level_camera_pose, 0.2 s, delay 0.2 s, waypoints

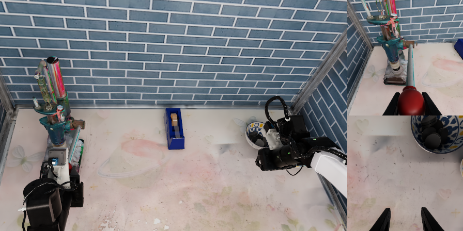R 414 769 472, -6 93 37, 98 0 17, 44. L -170 663 337, -8 39 92, 100 3 8, 32. Camera 888, 11 77 63, 99 -14 0
R603692368494593537598500517044 L458666334492539592600503508032

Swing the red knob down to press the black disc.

R602690367492591539598500520043 L458684328495545589600502505020
